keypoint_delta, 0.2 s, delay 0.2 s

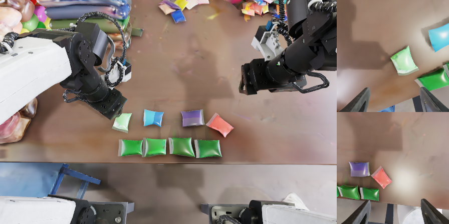R 219 381 245, -5 98 21, 99 2 11, 71. L -169 469 234, 2 100 7, 84 2 -55, 70. Camera 565, 0 91 42, 100 0 0

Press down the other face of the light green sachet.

R500500500496500499505500500 L465417504518496545499491529
